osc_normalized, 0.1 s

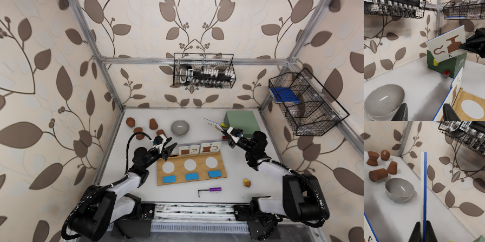R 357 -163 221, 67 74 -8, 70 -59 41, 5. L 289 115 218, 67 -75 1, -75 -67 0, 38. Camera -124 55 898, 63 1 -77, 1 -100 -1

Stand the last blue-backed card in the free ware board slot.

[-0.006, 0.025, 0.010, 0.032, 0.027, 0.014, 1.00, 0.000, 0.000, 0.000, 0.000, 0.000, 0.000, 0.15]
